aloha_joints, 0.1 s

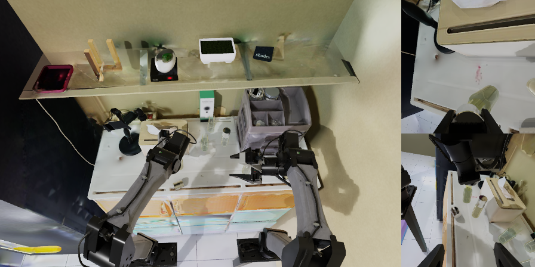R joints -10 70 64 -75 -70 -94, 226 -94 220, 21 92 -34, 96 -14 22, 58. L joints -26 79 67 -61 -35 -20, 301 183 130, 47 41 -78, 9 -90 -43, 32. Camera -86 33 903, 55 -3 -84, -5 -100 0
[-0.461, 1.381, 1.169, -1.056, -0.606, -0.348, 0.35, -0.172, 1.215, 1.114, -1.304, -1.214, -1.648, 0.63]

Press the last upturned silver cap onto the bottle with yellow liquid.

[-0.441, 1.370, 1.152, -1.011, -0.568, -0.604, 0.00, -0.172, 1.215, 1.114, -1.304, -1.214, -1.648, 0.63]
